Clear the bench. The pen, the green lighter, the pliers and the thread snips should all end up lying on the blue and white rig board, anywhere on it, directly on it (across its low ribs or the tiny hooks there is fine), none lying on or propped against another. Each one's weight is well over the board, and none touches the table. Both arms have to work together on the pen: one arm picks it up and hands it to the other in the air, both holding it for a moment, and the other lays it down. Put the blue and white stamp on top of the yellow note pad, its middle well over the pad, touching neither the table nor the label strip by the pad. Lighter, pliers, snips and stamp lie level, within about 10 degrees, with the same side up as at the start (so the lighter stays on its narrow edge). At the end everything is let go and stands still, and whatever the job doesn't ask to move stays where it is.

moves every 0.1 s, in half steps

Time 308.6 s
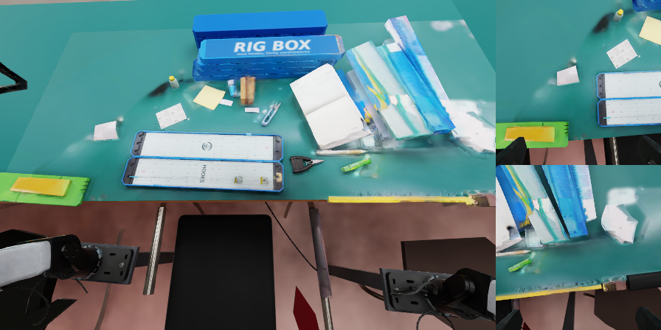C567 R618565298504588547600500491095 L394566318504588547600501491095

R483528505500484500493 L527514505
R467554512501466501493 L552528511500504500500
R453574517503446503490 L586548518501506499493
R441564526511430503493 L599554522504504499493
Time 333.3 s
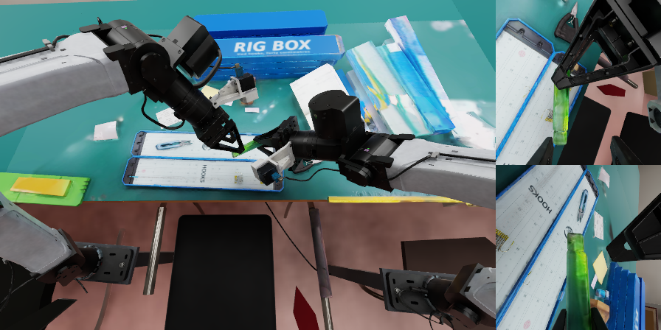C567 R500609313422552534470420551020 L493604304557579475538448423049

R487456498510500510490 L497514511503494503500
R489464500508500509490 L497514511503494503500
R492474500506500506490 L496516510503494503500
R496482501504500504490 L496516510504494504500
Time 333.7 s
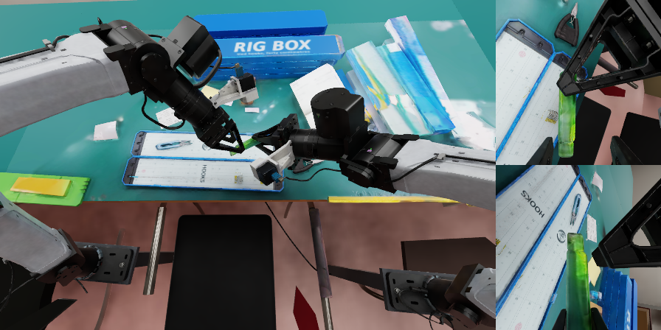C567 R500606312420549535471418549020 L493605304557579475538448423049

R496482501 L496514510501494504500
R496482501 L497512511503494503500
R496482501 L497512511503494503500
R496482501 L497512511503494503500
R496482501 L497512511503494503500
R496482501 L497512511503494503500
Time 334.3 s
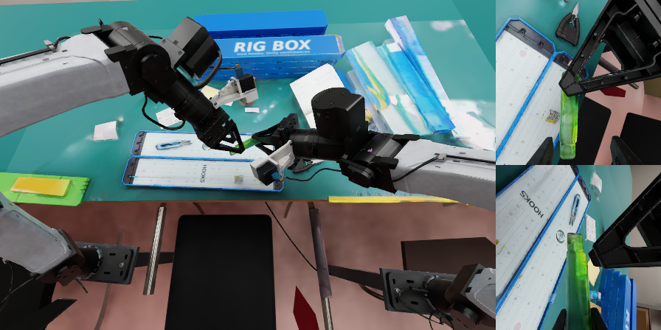C567 R500606312420548535472417549020 L493605304557579475538448423049

R496486501 L496510510503496503500
R496490501 L496508507
R496494501 L498504504
R497494500 L497504503
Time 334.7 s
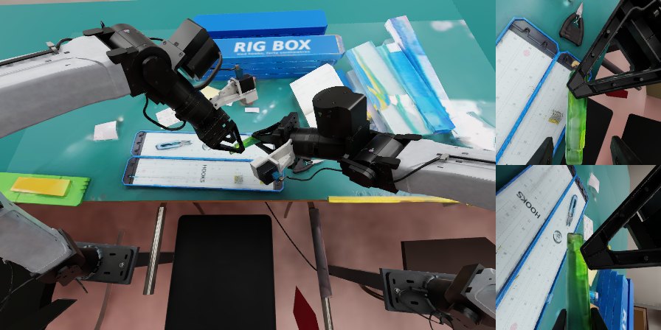C567 R499604313420547536472417548020 L493606305556579477540449423049

R497494500 L499502501
R497496500
R497496500
R497496500
R497496500
R497496500 L499508501501498501491
R497496500 L499514501501498501491
R497496500 L499514501500500500486
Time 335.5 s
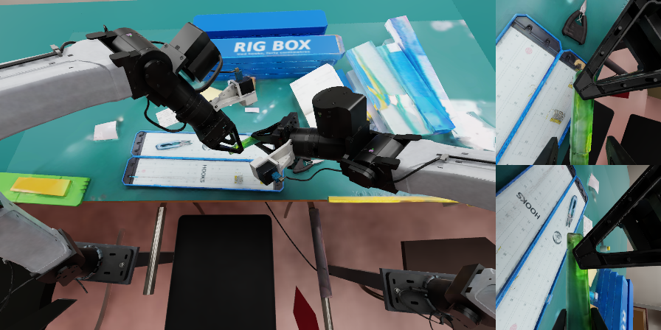C567 R499604312419547536472417548020 L492608305556580477541450424042

R499496501 L500506503501500499491
R500496503 L503500503501500499463
R500496503 L501500501501500499467
R500496503 L501500501501500499488
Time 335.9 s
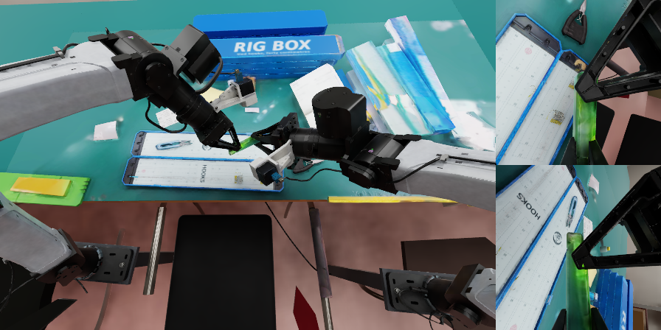C567 R499604312419547536472417548020 L492608305556580477540450423011

R500496503 L500500503500500500491
R500496503 L500500503500500500491
R500496503 L500500503500500500491
R500496503
R500496503
R500496503
R500496503
R500496503
R500496503
R500496503
R500496503
hold
R500498503
hold
R499498501499502501522
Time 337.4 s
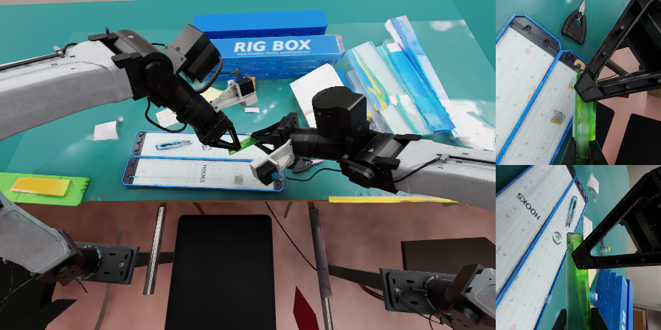C567 R499604312419547536472417548022 L492608305556579477540450423011

R499498501499502501522
R499498501500500500519
R502508496 L501496499
R500510494 L501494499
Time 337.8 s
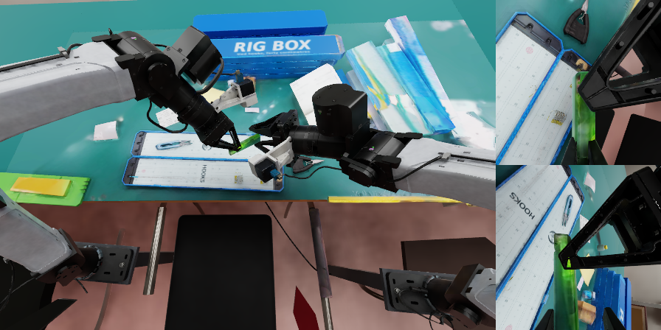C567 R499603313419546537474416548042 L492609306555580477541450424010

R502510493 L501494499
R527496482 L500494500
R553482471 L500494500
R586476460489502491505 L499494499
R604478456475506482500 L497496497
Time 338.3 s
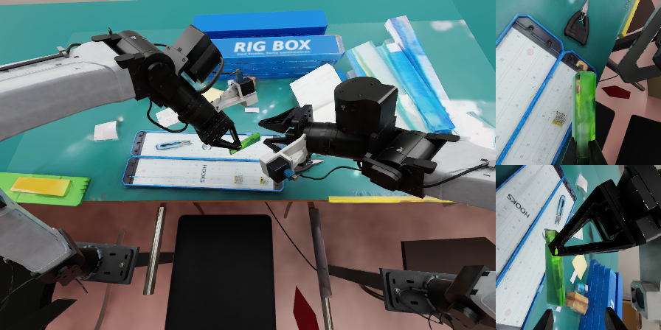C567 R506593311419543540477415547045 L492609306556580477541450424010

R603524460454512469508 L487506518508504503491
R596576461432516457506 L475516538515506505491
R581608472420518452508 L466532554535516511491
R578620475415522449505 L460542568552522517491
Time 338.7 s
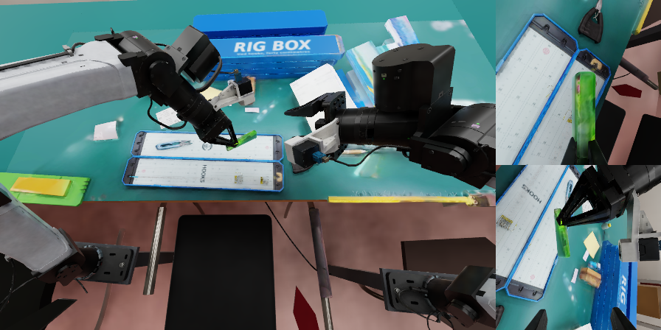C567 R517589310427556539475425562054 L490612310553583481541455421010

R574630479413524447508 L465550564565530521491
R574638476412524446506 L469560557572534523491
R577638473412524446509 L471576547572534526491
R577632471413526447506 L476576545574534523491
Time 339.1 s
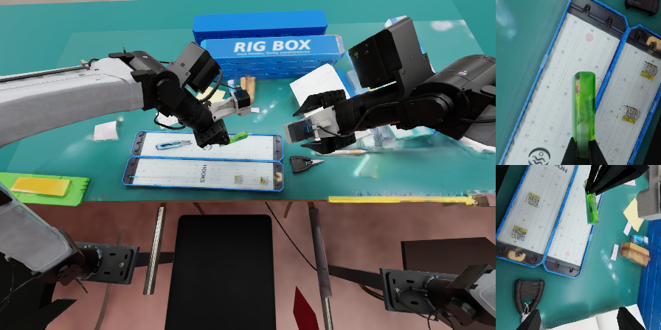C567 R525600314446581523474458587066 L483626319538592502532488406010

R574632468416524450509 L494560537562528513491
R570634463419522453506 L503544535549522505491
R555628456434516463500 L511522534535514497491
R539618451451508472500 L512520527524510493491
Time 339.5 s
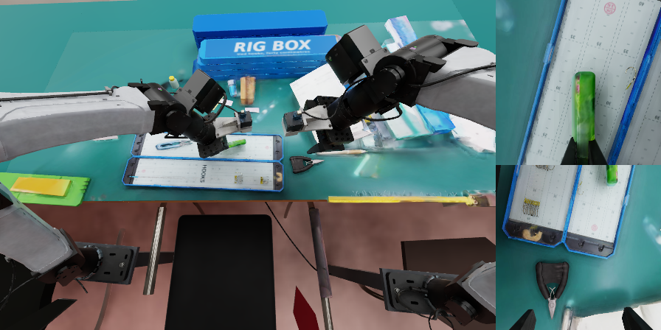C567 R531614316462592505481487597073 L481635322534593516523509403010

R527586450465502481500 L510522513514506495491
R522566454472500485500 L506526506510506496491
R522560459473498487500 L504520502507504499491
R522560459473498487500 L503510500504506499491
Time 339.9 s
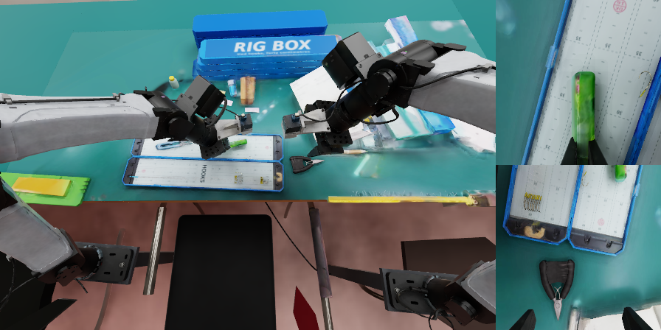C567 R532616316464593503483490598073 L482638324535592519523512403010

R522560459475496488500 L504504499504506499491
R521558458475496488500 L503504497504504499491
R521556458475496488500 L503504497
R521556458475496488500 L502504496
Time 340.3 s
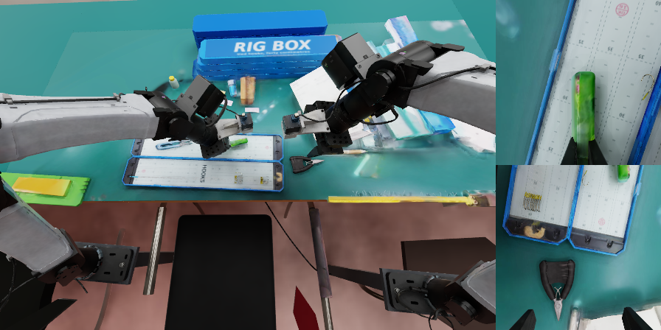C567 R532616315464593503484491598073 L482638325535591521523513404010

R521556458475496488500 L500506494
R521556458475496488500 L499506493
R521556458475496488500 L499506493
R519550462478496488500 L499506493
